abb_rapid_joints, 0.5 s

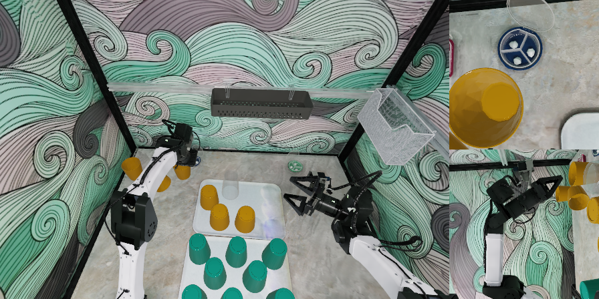R joints -1 78 40 36 -64 90, 345 -161 271, 46 89 -1, -2 0 -100, 92. L joints -10 127 121 -53 -6 -3, 548 223 155, 52 1 -85, -8 -100 -5, 36. Camera -46 39 852, 69 3 -72, 5 -100 1
T_ROB_R: MoveAbsJ [-1.3,78.2,40.5,36.3,-64.2,90.3], vmax, fine, tool0;
T_ROB_R: g_MoveTo 91.6;
T_ROB_L: MoveAbsJ [-10.1,127.1,121.3,-53.1,-6.0,-3.2], vmax, fine, tool0;
T_ROB_L: g_MoveTo 35.9;

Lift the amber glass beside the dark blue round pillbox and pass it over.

T_ROB_R: MoveAbsJ [15.1,82.4,43.8,37.5,-47.4,91.2], vmax, fine, tool0;
T_ROB_R: g_MoveTo 92.2;
T_ROB_L: MoveAbsJ [-9.1,134.2,121.1,-46.6,-5.3,-2.2], vmax, fine, tool0;
T_ROB_L: g_MoveTo 35.6;
